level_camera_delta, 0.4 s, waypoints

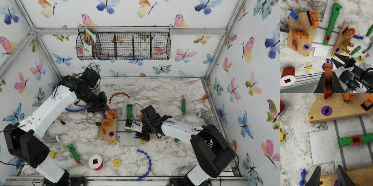R -19 807 363, -58 81 11, 17 -1 98, 32. L -166 652 426, 42 90 11, 85 -43 30, 12. Camera 883, 0 78 63, 100 0 0

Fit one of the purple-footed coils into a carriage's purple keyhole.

R499500500500500500501 L495577483474444527488
